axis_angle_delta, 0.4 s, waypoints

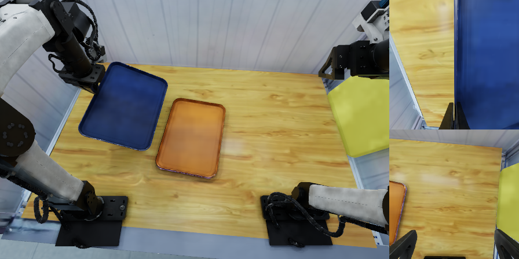R 279 -356 299, 45 1 -89, 1 -100 -1, 94. L 334 315 166, 1 8 -100, -16 -98 -9, 3. Camera -33 0 615, 45 0 -89, 0 -100 0

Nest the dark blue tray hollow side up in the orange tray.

right position: 0.0 0.0 0.0
left position: -4.5 -14.9 -5.7; rotation: -0.98 0.16 -0.09 24.1; gripper: 0.0
